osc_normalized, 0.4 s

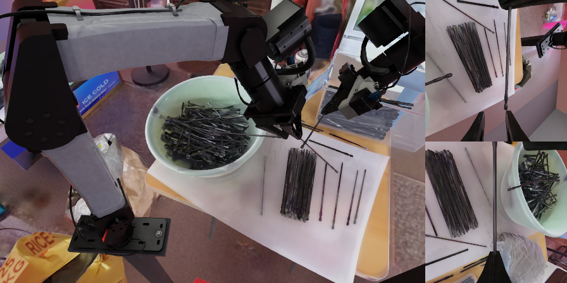R 235 -49 176, -8 63 -77, 48 70 52, 2. L 145 44 197, -12 -54 -83, -44 -72 54, 26. Camera -185 172 574, 63 5 -78, 5 -100 -3

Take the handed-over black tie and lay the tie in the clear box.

[0.154, -0.316, 0.057, -0.078, 0.182, -0.420, 1.00, 0.050, 0.029, -0.002, 0.047, -0.156, -0.308, 0.43]
